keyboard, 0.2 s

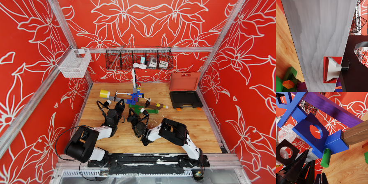R -63 727 446, -34 -13 93, 43 86 27, 0. L -131 704 510, 21 4 98, 36 -93 -3, 21. Camera 881, -1 76 65, 100 1 0

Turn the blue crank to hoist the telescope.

R> s1 L> x2
